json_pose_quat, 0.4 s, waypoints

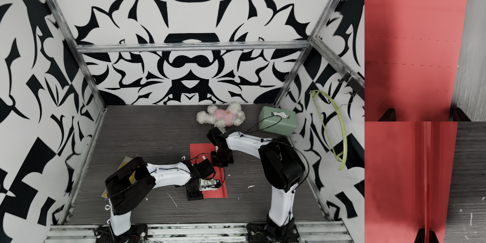R 299 -132 18, -1 -1 -100, 0 -100 1, 3. L 168 -2 16, 2 -17 -99, -100 -6 -1, 52. Camera -115 60 883, 63 -1 -77, -2 -100 -1
{"right": {"position": [0.299, -0.132, 0.018], "rotation": [0.004, 1.000, 0.000, -0.006], "gripper": 0.003}, "left": {"position": [0.168, -0.002, 0.016], "rotation": [0.055, 0.726, -0.683, 0.063], "gripper": 0.052}}

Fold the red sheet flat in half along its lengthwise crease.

{"right": {"position": [0.300, -0.099, 0.067], "rotation": [0.006, 1.000, 0.001, -0.008], "gripper": 0.000}, "left": {"position": [0.166, 0.005, 0.008], "rotation": [0.047, 0.727, -0.683, 0.050], "gripper": 0.051}}
